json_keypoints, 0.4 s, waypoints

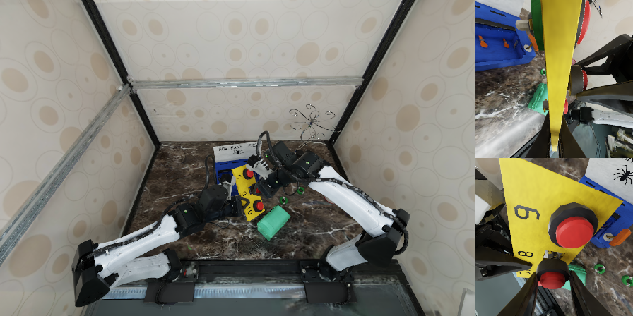R 230 -35 274, 18 49 -85, 78 -60 -18, 44. L 191 13 243, 47 -73 -50, -31 -66 68, 8. Camera -135 40 883, 65 1 -76, 0 -100 -1
{"right": {"points": [207.8, -94.6, 376.1, 205.0, -15.9, 280.1, 254.7, -54.6, 268.3]}, "left": {"points": [135.2, 100.5, 302.7, 187.1, 3.8, 252.2, 195.6, 22.3, 233.2]}}

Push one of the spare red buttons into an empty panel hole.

{"right": {"points": [211.3, -93.2, 371.7, 215.8, -16.6, 276.0, 251.9, -49.9, 264.3]}, "left": {"points": [135.0, 100.9, 302.6, 188.1, 6.6, 249.8, 194.4, 19.9, 236.2]}}
